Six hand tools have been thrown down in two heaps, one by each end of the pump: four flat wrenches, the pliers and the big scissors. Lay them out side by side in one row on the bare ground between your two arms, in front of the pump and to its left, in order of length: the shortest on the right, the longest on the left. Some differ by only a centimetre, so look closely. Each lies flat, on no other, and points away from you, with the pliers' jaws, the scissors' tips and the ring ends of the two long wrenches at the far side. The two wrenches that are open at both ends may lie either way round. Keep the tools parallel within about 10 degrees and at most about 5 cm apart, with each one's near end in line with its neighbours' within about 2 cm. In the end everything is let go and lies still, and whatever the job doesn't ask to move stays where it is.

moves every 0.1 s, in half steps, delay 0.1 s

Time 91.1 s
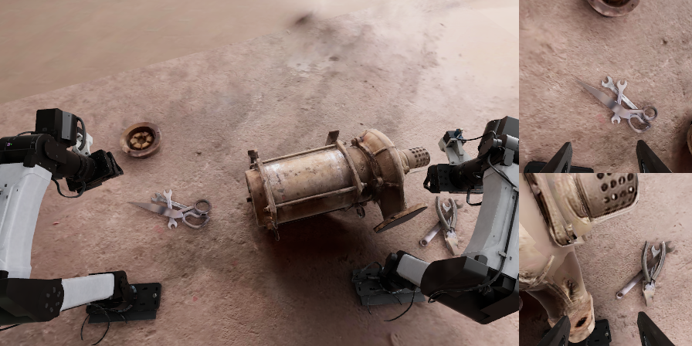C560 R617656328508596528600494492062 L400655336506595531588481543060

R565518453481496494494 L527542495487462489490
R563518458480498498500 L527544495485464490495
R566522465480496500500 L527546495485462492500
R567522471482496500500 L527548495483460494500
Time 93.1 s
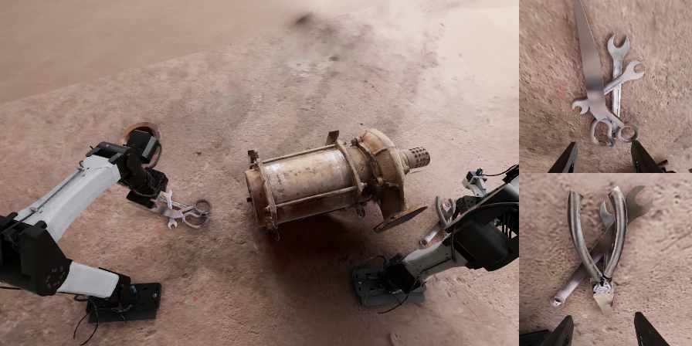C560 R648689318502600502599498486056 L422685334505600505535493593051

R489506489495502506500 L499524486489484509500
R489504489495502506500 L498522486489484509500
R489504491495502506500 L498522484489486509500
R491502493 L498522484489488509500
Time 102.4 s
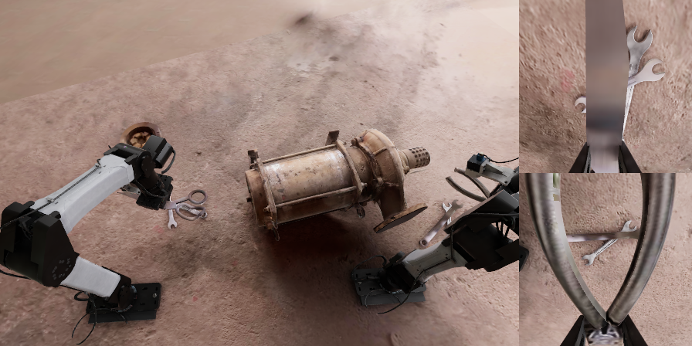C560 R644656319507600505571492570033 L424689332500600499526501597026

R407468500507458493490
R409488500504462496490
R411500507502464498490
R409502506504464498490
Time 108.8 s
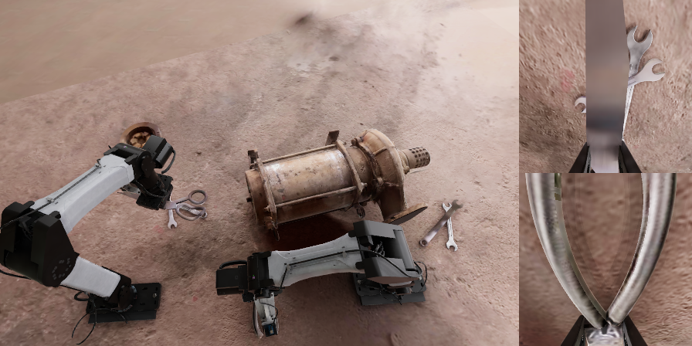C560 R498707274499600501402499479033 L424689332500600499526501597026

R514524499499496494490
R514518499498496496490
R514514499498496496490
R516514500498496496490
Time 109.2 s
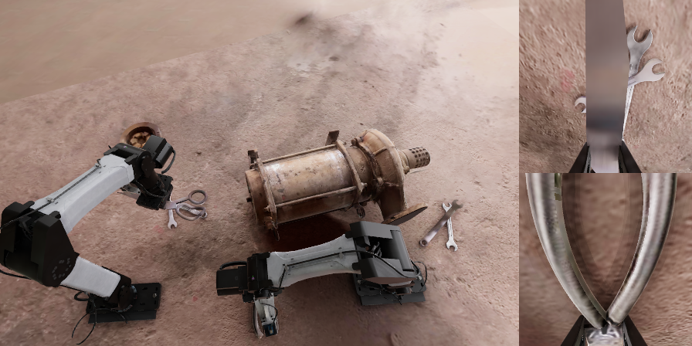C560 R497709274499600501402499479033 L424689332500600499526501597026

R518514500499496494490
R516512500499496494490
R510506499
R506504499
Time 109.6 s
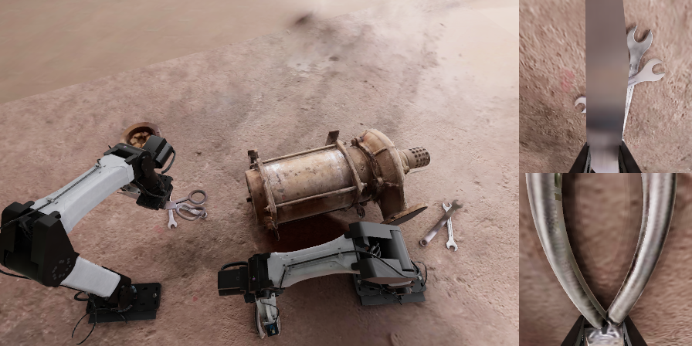C560 R499710274500600501403500477033 L424689332500600499526501597026

R506504499
R506504499
R506504501
R506502501
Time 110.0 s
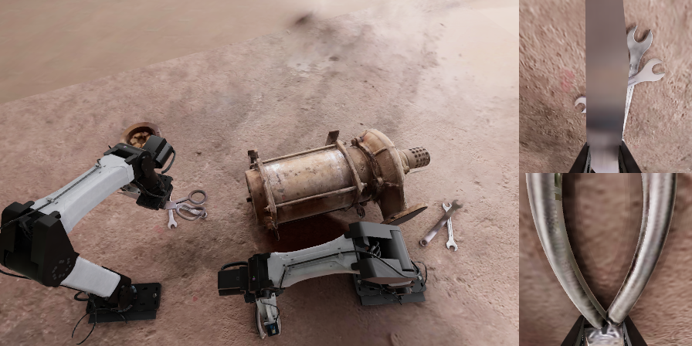C560 R499710274500600500403500476033 L424689332500600499526501597026

R504502498
R504502498
R504502500
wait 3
R502500500500500500520
R502500500500500500520
R502500500500500500518
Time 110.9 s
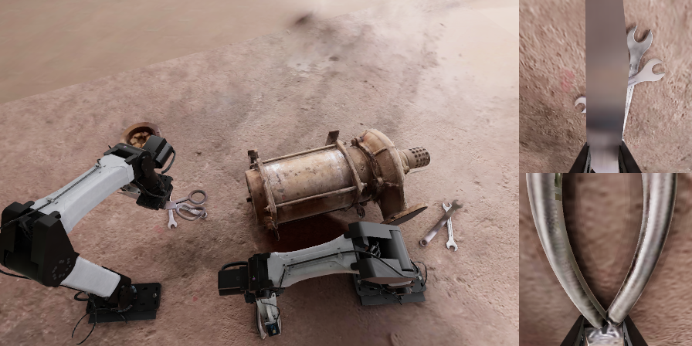C560 R500710273501600500403501476051 L424689332500600499526501597026

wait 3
R496498502
R496498502
R496480502
R496462500
R498434502502508504500
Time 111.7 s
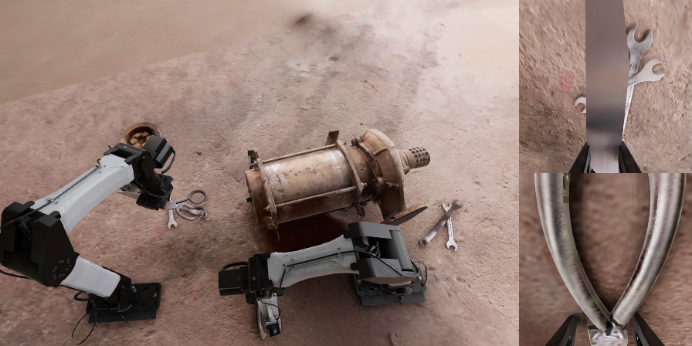C560 R500710273503600500403502476052 L424689332500600499526501597026

R498404504501514506500
R493392505501518510500
R503384510501526512500
R518390516501532510500
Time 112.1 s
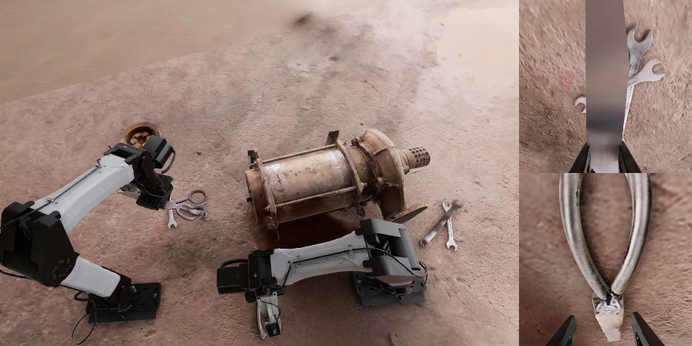C560 R500699273500600499402500481052 L424689332500600499526501597026

R530394521499538506500
R539400530499542508500
R545404535499544510500
R550410538499542510500
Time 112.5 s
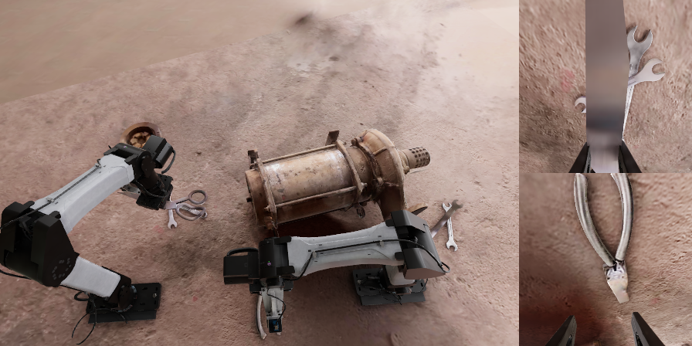C560 R505686277497600499400497498052 L424689332500600499526501597026

R562424541499542508500
R570440542499542506500
R574448542500542504500
R572450544499540506500
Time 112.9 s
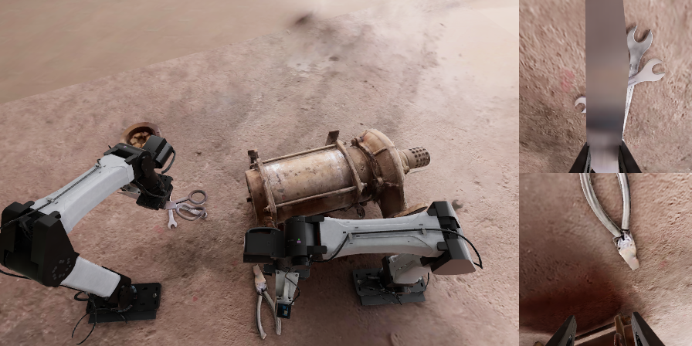C560 R513677283493600499401494515052 L424689332500600499526501597026

R570448546501540508500
R572452546501540508500
R572452544501540508500
R574452546501540508500
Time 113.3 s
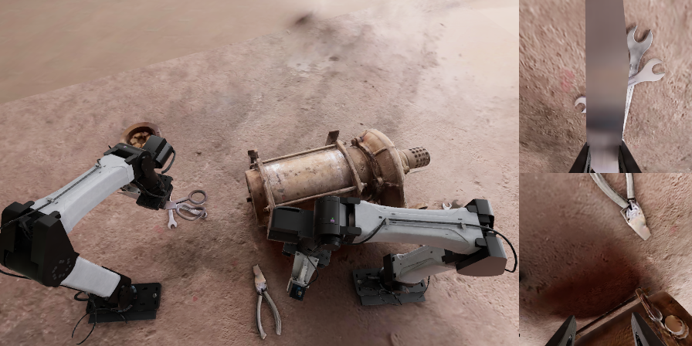C560 R525669291490599501407490536052 L424689332500600499526501597026

R572454544501538508500
R574456544501538506500
R574458542503538506500
R574460540503538506500
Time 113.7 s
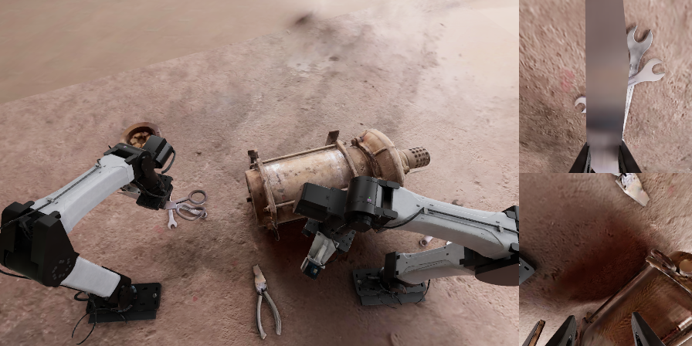C560 R537662299487599504417487554052 L424689332500600499526501597026

R574462540503538506500
R576462540505536507500
R574464540506534505500
R574464538508534505500
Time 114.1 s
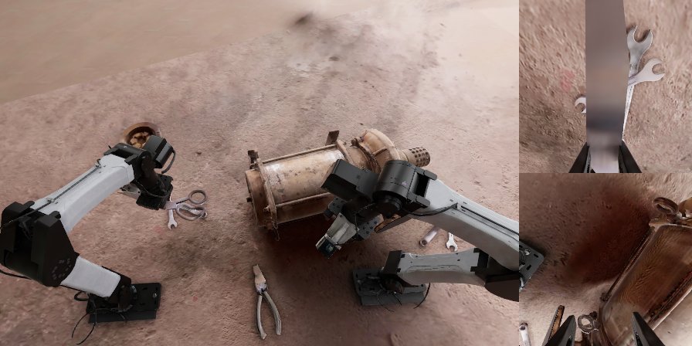C560 R549658306486599508431484571052 L424689332500600499526501597026

R574462540510532505500
R572460540511530507500
R574462540515528506500
R576466538516528504500
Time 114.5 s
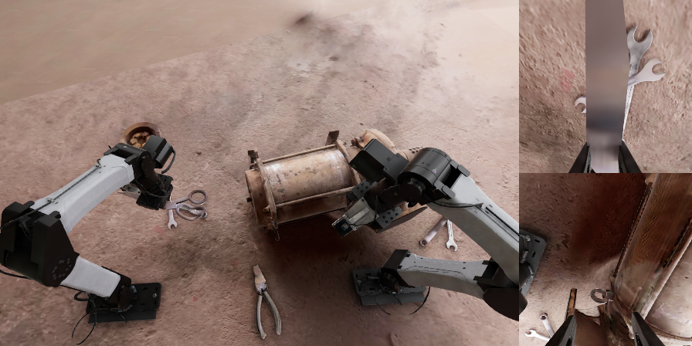C560 R560655312487598512445483582052 L424689332500600499526501597026

R573468536516526502500
R575474536514526499500 L506500479500510500490
R577478536514524498500 L511500457500520500490
R575480534513524495500 L515500439500528500490
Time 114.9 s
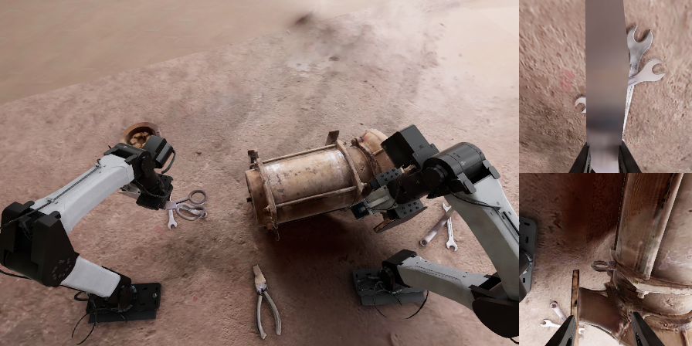C560 R575653319492598518465480591052 L425689331500600498528502596026

R577484528509522495500 L518496425500534500490
R580486527507524493500 L518494423502538500490
R578488524505524492500 L516496425502536500490
R578492520501522494500 L514500421500536500490
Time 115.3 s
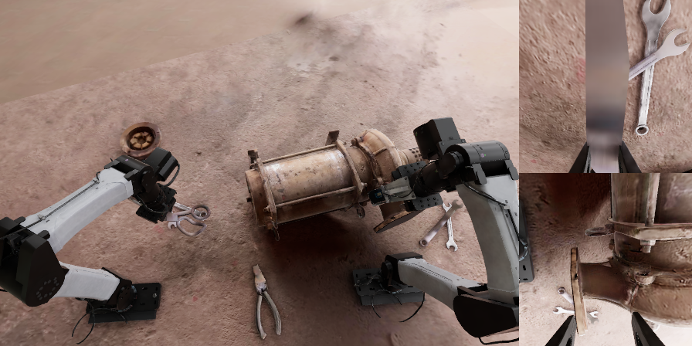C560 R588652322498598520481480596052 L428689320500600499544501590026

R582494519501524494500 L514500421498536500490
R581496517499524494500 L514500423498536500490
R581496515501524494500 L512502423498536502490
R583496515501524494500 L510502421500536502490
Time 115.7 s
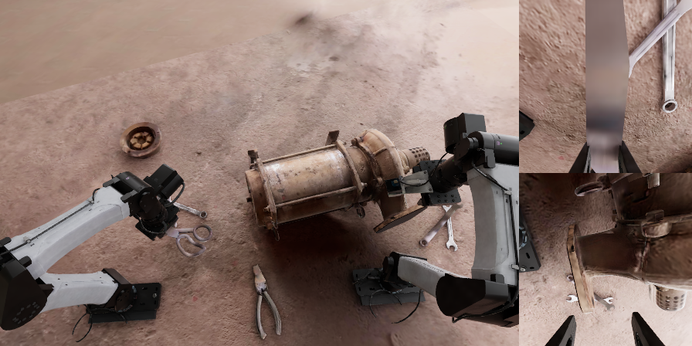C560 R601655324503599513498487599052 L431688309500600500560500580026

R585494515503526494500 L510504423500534502490
R587498515502526496500 L508504422498534502490
R591500514502526496500 L508504424498532502490
R589500512502526496500 L508506426498530504490
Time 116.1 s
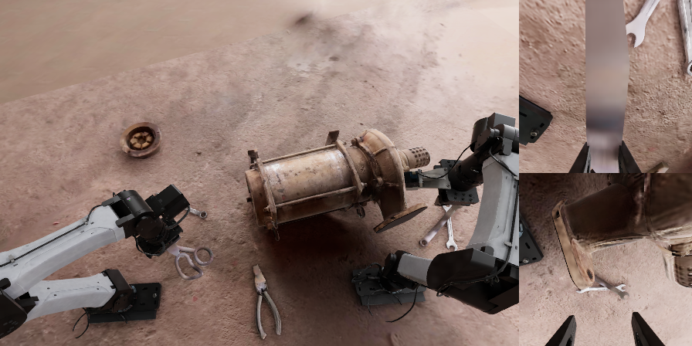C560 R615657323504600508516491598052 L435688298500600500576500566026

R587508511502526496500 L508506424498528504490
R587516511502528496500 L506506424500528502490
R585520511502528496500 L506506426500526502490
R579532510502528496500 L504506428500526502490
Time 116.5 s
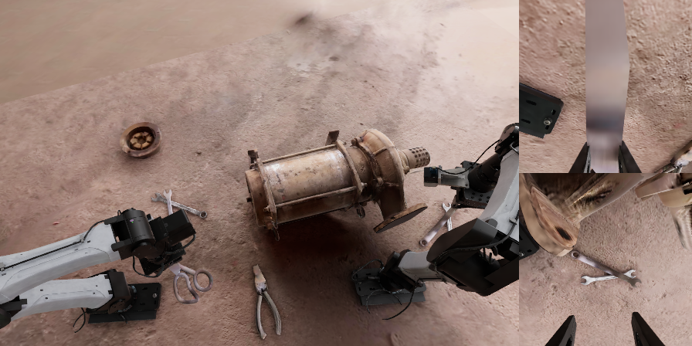C560 R628661323503600504533495594052 L438688286501600500587500549026

R575542510502530498500 L505506430500524504490
R569550509500532498500 L503508432500524504490
R559564508500534500500 L503514432500524504490
R549574509500536500500 L505518434500524502490
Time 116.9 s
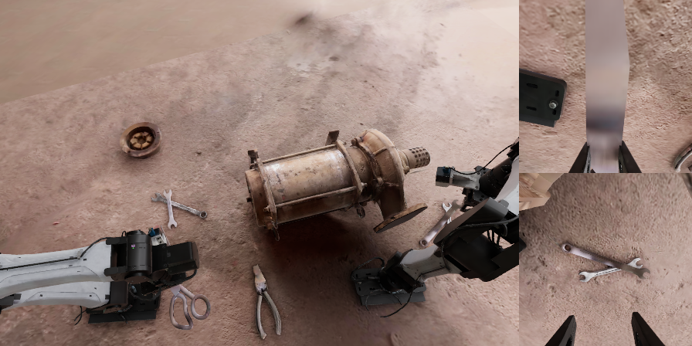C560 R637670323501600502546498589052 L441688274500600500595500532026

R546576507500538498500 L505524436502524502490
R539578510500540498500 L508540447502524502490
R535580512500542496500 L511554457502524500490
R529578511500540496500 L512562465502524500490
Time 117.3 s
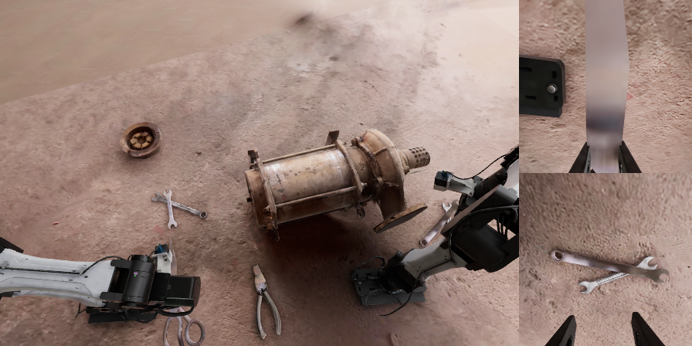C560 R641683323497600498561503580052 L441692265498600500599502516026

R525550511503530494500 L512544477500516496490
R525522511503550492500 L513544487501514494490
R521502510503568490500 L511546495501512494490
R515498506503576492500 L505552494500514496490
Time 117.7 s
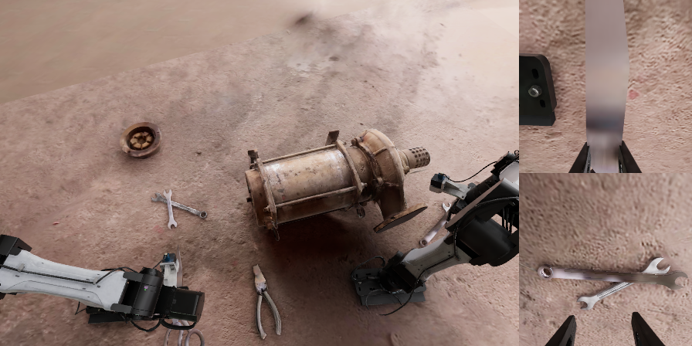C560 R642690324497600499575503566052 L442699262498600500600502509026

R514498503501574494500 L502548496500514498490
R510498501500558496500 L506536497500512496490
R510498501500558496500 L508528497500510496490
R510498501500560496500 L504526496500508496490
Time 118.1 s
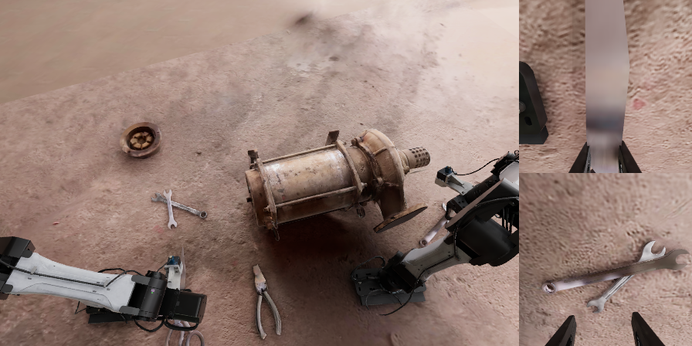C560 R643690324498600499591502541052 L442704262498600500600502505026

R510498501500562496500 L500528498500506498490
R510498501500564496500 L496530498
R510498501500564496500 L496530498
R510498501500558496500 L498526498
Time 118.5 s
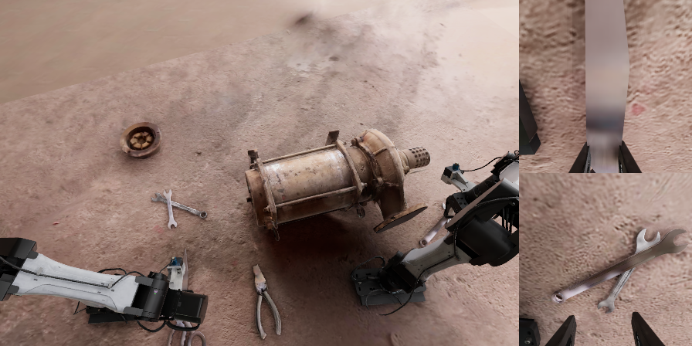C560 R643690324498600499599502515052 L443707262498600500600502505026

R510498501500542496500 L498520498
R510498501500528496500 L498514498
R510498501500516496500 L496512498
R510498501500510496500 L494510497
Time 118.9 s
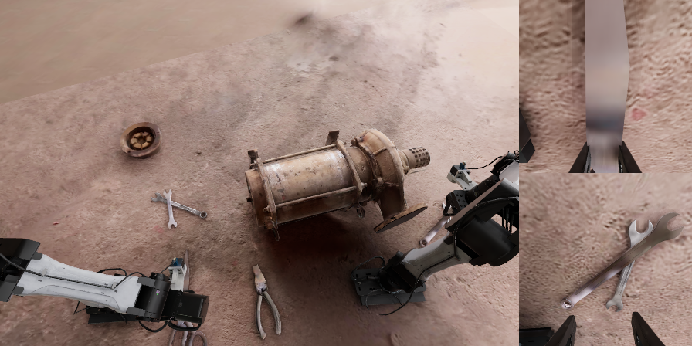C560 R643690324498600499600502501052 L443708262499600500600501504026

R510498501500508496500 L492510499
R510498501500506496500 L494510499
R508498501500506496500 L496506500
R508498503
